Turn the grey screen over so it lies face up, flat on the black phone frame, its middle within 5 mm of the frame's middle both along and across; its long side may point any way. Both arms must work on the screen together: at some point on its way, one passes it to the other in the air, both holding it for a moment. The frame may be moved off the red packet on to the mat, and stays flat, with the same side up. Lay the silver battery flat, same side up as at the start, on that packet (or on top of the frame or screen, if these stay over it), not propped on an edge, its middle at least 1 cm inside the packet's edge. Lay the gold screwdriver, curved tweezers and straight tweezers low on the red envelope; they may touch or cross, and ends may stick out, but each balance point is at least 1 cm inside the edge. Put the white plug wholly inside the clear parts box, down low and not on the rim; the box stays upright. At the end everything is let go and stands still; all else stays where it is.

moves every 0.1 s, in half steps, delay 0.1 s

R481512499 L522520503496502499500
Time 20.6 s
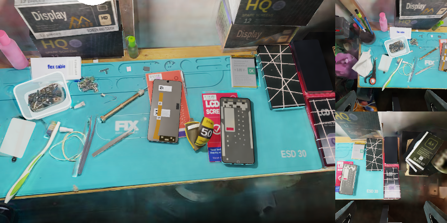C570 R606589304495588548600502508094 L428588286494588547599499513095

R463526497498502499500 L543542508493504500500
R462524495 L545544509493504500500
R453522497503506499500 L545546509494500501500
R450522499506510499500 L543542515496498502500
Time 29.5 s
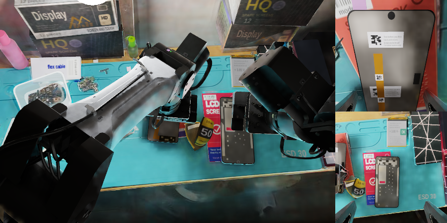C570 R549628299502591541600498498094 L505662307500600506600501492091

L498508506
L498510506
L498508506
L498508506
L498508506
L498510506
L498508506
L498508506
L498508506
L498508506
L498508506
L498508506
L498508506
L498508506
L499508504
L499506504
L498506506
L498506506
L499508504
L499506504
L498506506
L498506506502500501494
L499506504502500501494
L497506505502498501489
L495506504501498503489
L492506504501498503489
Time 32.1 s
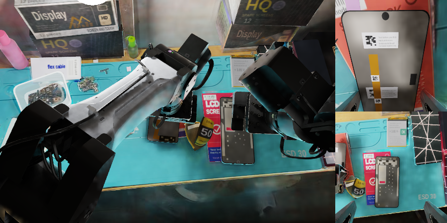C570 R549628299502591541600498498094 L507662307501600507600500491078

L491506503501498503489
L489506502499498504489
L492506502498498503489
L492506502499498502494
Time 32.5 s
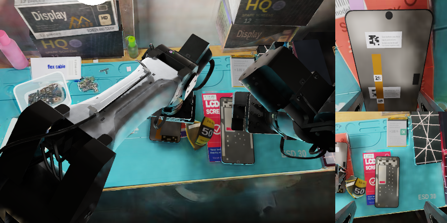C570 R549628299502591541600498498094 L506662307501600507600500492074

L492506502499498502494
L492506502499498502494
L492506502499498502504
L493476503
L495446507
L497432508498498499500
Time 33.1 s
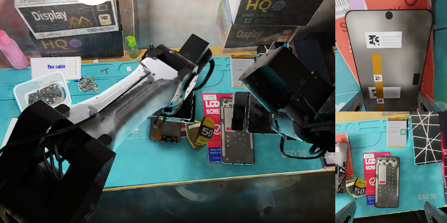C570 R549628299502591541600498498094 L506662307500600507600500492074

L505416503501498481500
L506408492500498466500
R494498501499500509500 L508408481498498450500
R491498503499500516500 L517400483502498441500
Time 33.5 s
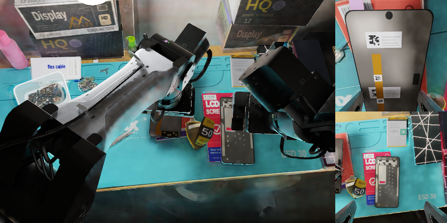C570 R549628299502591541600498498094 L505656307507600504600493496074

R481496506500500532500 L529404486504500435500
R474494509501498544500 L538412487506502431500
R470490508500498553500 L542418488507504430500
R463486511501496559500 L541416490509504431500
